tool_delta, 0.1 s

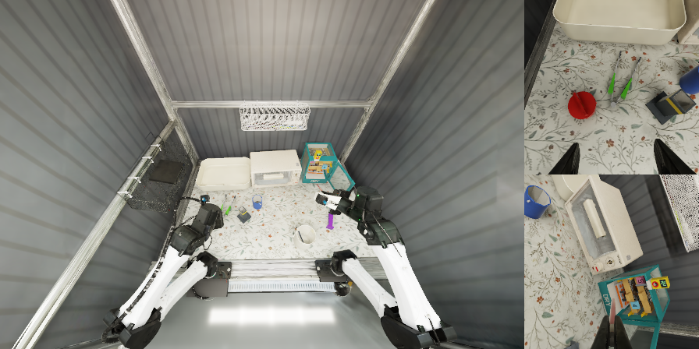R 263 568 358, -43 43 80, 31 -76 57, 6. L -237 674 306, -11 71 69, 99 -1 17, 61. Camera 882, -1 77 63, 100 1 0

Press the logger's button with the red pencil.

R503490491515483522494 L500500500500500500499
